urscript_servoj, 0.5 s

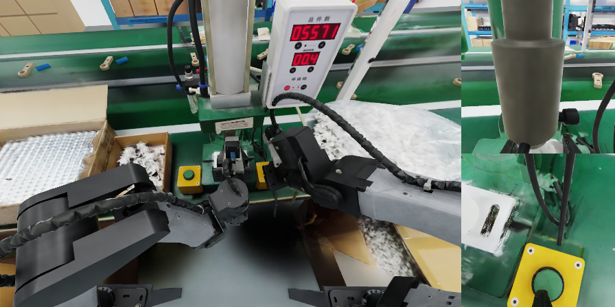R joints 40 85 49 -16 11 14, 311 -93 91, 59 24 -77, 37 -93 0, 0. L joints -58 120 47 76 -60 2, 353 13 132, 100 3 2, 3 -100 1, 35. Camera 47 11 545, 57 1 -82, 1 -100 -1
servoj([0.6896, 1.4832, 0.8511, -0.2762, 0.1903, 0.2501]) # right
rq_move(255) # right
servoj([-1.0188, 2.0889, 0.8135, 1.3218, -1.0530, 0.0300]) # left
rq_move(159) # left

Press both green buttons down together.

servoj([-1.0378, 2.0811, 0.7900, 1.3044, -1.0890, 0.0227]) # left
rq_move(82) # left
